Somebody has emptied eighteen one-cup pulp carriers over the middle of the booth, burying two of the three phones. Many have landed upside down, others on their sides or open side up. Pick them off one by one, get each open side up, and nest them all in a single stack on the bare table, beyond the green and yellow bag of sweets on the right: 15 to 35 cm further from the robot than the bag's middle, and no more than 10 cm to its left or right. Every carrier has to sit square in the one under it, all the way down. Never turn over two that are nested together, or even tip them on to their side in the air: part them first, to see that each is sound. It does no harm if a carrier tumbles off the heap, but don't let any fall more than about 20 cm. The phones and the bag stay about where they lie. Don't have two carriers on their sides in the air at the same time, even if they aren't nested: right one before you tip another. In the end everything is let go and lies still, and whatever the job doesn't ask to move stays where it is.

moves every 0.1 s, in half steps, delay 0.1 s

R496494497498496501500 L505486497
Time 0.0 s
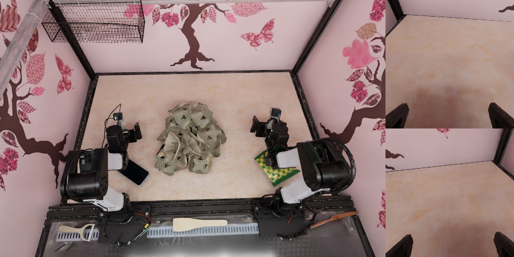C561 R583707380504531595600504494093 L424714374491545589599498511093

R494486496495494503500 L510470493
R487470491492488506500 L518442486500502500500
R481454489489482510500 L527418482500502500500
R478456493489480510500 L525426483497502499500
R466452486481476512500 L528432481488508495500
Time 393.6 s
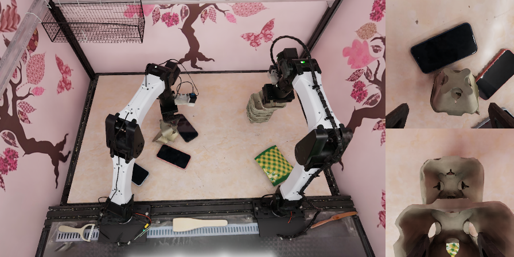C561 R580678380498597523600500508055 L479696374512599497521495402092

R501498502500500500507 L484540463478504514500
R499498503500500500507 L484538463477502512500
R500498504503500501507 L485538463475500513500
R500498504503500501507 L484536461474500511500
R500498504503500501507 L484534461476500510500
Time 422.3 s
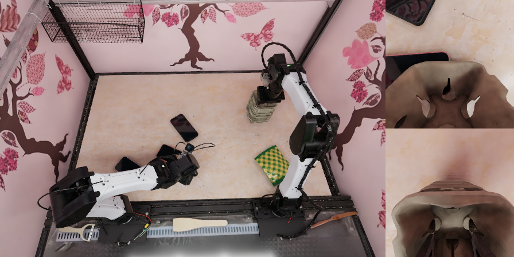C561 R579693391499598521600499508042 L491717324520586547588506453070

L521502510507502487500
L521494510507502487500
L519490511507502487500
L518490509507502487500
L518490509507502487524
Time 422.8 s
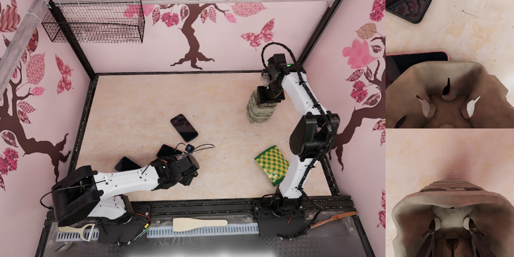C561 R579693391499598521600499508042 L492719324520586547588506452070

L517492507507502487524
L515490508505502488514
L514490506504502491500
L512488505503502492500
L508490503502500495500
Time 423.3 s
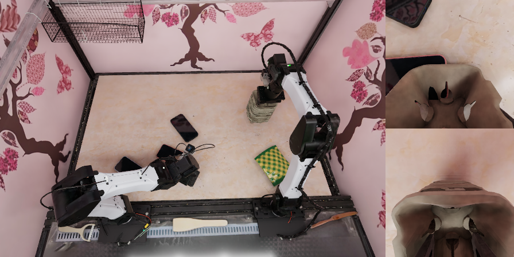C561 R579693391499598521600499508042 L493719325523585548588504452092

L503494501
hold
hold
hold
R500484500 L495486496
R500468500 L494472492
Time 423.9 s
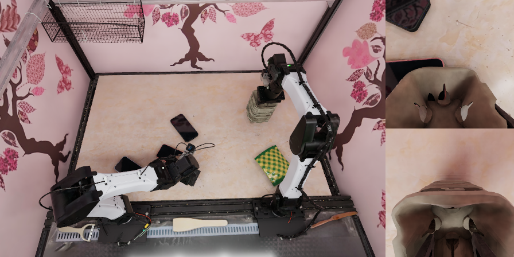C561 R579693391499598521600499508042 L494718325525584549587502451092

R494438496497502504500 L486440487
R485422488493504508500 L482412482497498499500
R464440469482508514500 L472404494491496491500
R442476449468512521500 L458414501485496488500
R440516443462512522500 L452446502481498494500
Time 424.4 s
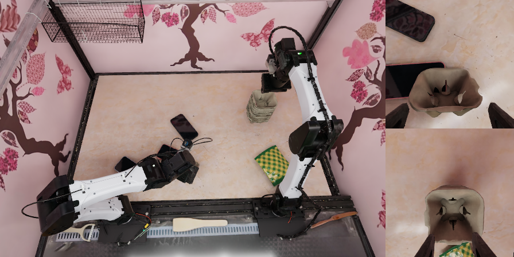C561 R577674392497596529600501507042 L492703324530581550588496452092

R433534440459514521500 L451460505478500493500
R429536440462516522500 L457462508477504489500
R421530442466518522500 L455456516476504483500
R416530442467518519500 L459448516476508479500
R417534439468518516500 L466446513477510476500
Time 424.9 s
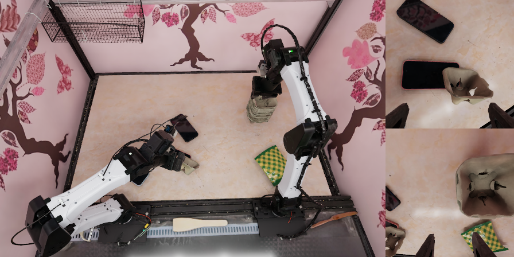C561 R564674382487598513599513500042 L480694330534583543591483461092

R420534435468518516500 L470446511476512474500
R422532434470518515495 L471446510475514472500
R423524436473520514495 L471446510475514472500
R421522437475520513494 L475450508472514472500
R444518457482516509494 L491466496478516480500
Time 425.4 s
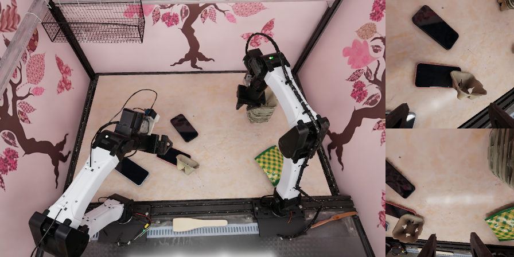C561 R549678371482598499598518491037 L469683338546582535588464468092

R445522458481516507494 L493466495480516479500
R442526458479516508495 L489462497479514477500
R432532450477518507500 L476450510477508473500
R445524458481514507500 L487462505482508478500
R445526458480514506500 L500476491486510480500
